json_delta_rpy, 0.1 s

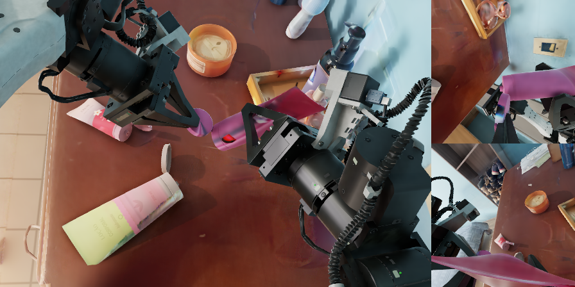R 299 -147 234, 88 36 -30, 11 -78 -62, 54. L 311 -57 211, -22 -81 -55, -15 -53 84, 0. Camera 7 6 699, 48 -17 -86, -8 -99 15

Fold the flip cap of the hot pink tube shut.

{"right": {"grip": 0.46}, "left": {"position": {"x": 0.1, "y": -0.3, "z": 0.6}}}
